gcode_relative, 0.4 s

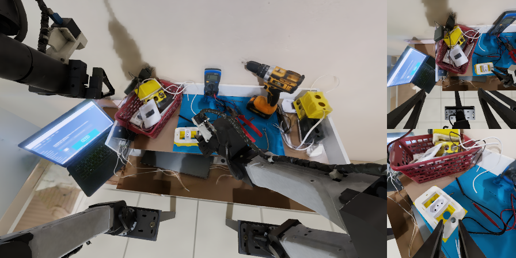R 304 19 68, 55 60 -58, 73 -68 -1, 27. L 281 277 314, 48 1 -88, -1 -100 -2, 93. Camera 54 -8 561, 48 9 -87, 11 -99 -5

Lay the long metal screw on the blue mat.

T1 G91 G1 X0.2 Y0.6 Z-0.4 A0.1 B-0.2 C0.1 S26.5
